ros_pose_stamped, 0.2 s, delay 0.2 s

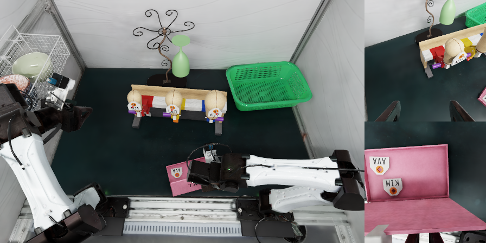R 84 -97 128, 31 9 -95, 22 -98 -2, 13. L 226 320 343, 76 -34 -55, -42 -91 -1, 61. Camera -153 -1 861, 54 1 -84, 2 -100 0
right_pose: {position: {x: 0.0837, y: -0.0969, z: 0.1277}, orientation: {x: -0.980, y: -0.107, z: -0.163, w: 0.026}}
right_gripper: {position: 0.0131}
left_pose: {position: {x: 0.2263, y: 0.3197, z: 0.3432}, orientation: {x: 0.861, y: -0.191, z: 0.462, w: 0.096}}
left_gripper: {position: 0.0611}

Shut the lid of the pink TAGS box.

right_pose: {position: {x: 0.1508, y: -0.0768, z: 0.1088}, orientation: {x: -0.978, y: -0.139, z: -0.152, w: 0.024}}
right_gripper: {position: 0.0000}
left_pose: {position: {x: 0.2263, y: 0.3197, z: 0.3433}, orientation: {x: 0.861, y: -0.191, z: 0.462, w: 0.096}}
left_gripper: {position: 0.0620}
